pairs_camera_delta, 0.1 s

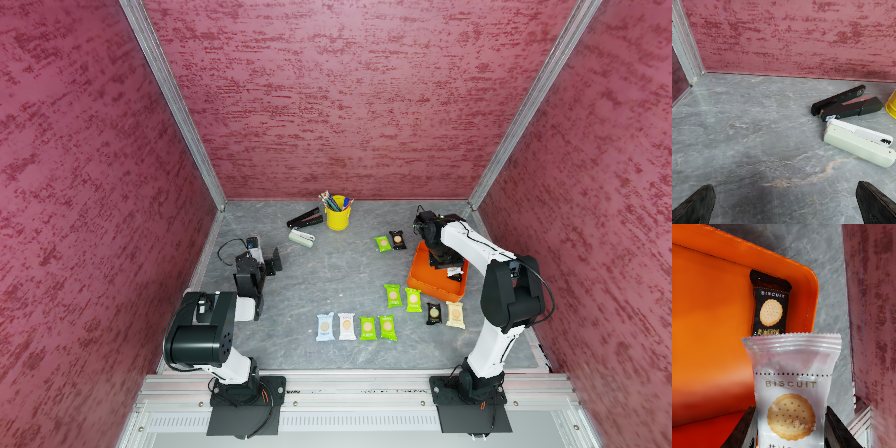R 388 136 899, 57 47 68, 81 -19 -55, 39. L -252 95 932, -6 -55 83, 100 -8 1, 92. Camera 893, 1 -64 -77

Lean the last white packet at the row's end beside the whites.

R: position x=-1 y=-1 z=-16 rotation rx=+1.3 ry=+0.7 rz=+0.9 grip=-2 | L: rotation rx=+0.0 ry=+0.0 rz=-0.1 grip=+1
